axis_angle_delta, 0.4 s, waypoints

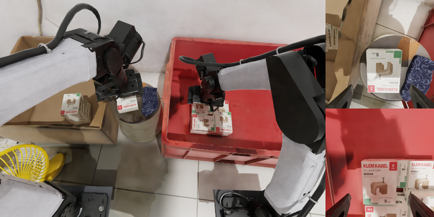R 381 -145 101, 25 -2 -97, -6 -100 0, 84. L 320 138 256, 24 6 -97, 25 -97 0, 83. Camera 46 6 730, 43 1 -90, 3 -100 0

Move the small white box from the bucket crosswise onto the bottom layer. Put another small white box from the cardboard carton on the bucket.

right position: 0.8 0.9 11.0; rotation: 0.16 -0.77 0.62 5.0; gripper: 8.4
left position: 1.0 3.6 7.8; rotation: -0.27 -0.92 -0.30 4.8; gripper: 8.4
